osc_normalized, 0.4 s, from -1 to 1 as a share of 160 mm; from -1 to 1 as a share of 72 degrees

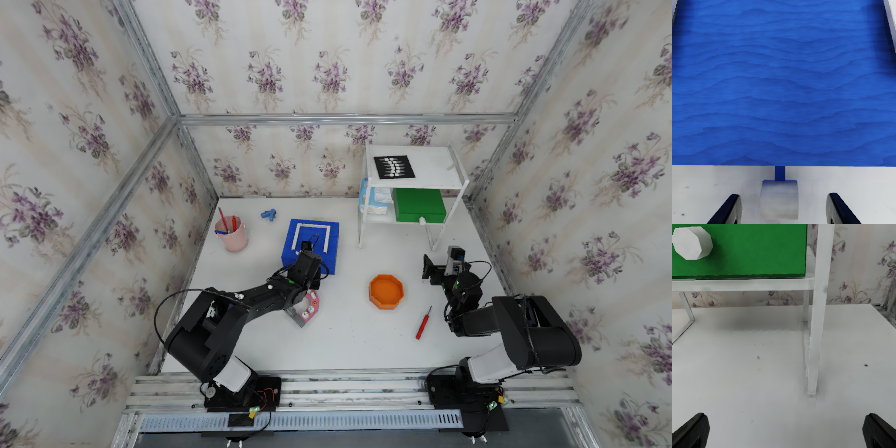R 363 -299 114, 98 1 -18, 0 -100 -4, 93. L 345 144 61, 69 -7 -72, -10 -99 -1, 50. Camera -119 65 882, 63 -2 -77, -1 -100 1

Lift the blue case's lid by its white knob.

[0.000, 0.000, 0.000, 0.000, 0.000, 0.000, -1.00, 0.001, -0.003, -0.002, -0.002, -0.001, -0.002, -0.05]
